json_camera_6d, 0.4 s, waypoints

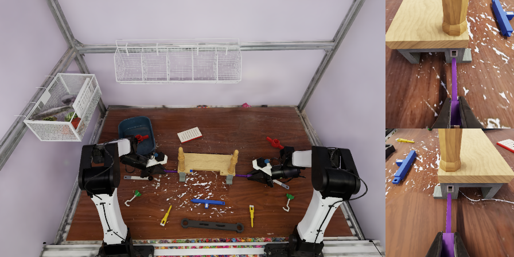R 253 212 929, -89 25 39, 7 -77 64, 11. L -133 192 946, 80 42 44, -7 78 -62, 11. Camera 886, 0 -63 -78
{"right": {"position": [0.253, 0.212, 0.929], "rotation": [-0.458, -0.593, -0.662, 0.070, -0.767, 0.638], "gripper": 0.011}, "left": {"position": [-0.133, 0.192, 0.946], "rotation": [0.601, -0.465, -0.650, -0.065, 0.782, -0.620], "gripper": 0.011}}

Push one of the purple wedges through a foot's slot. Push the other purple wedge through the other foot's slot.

{"right": {"position": [0.249, 0.210, 0.931], "rotation": [-0.453, -0.589, -0.669, 0.060, -0.769, 0.637], "gripper": 0.000}, "left": {"position": [-0.129, 0.192, 0.943], "rotation": [0.601, -0.481, -0.638, -0.056, 0.771, -0.634], "gripper": 0.000}}
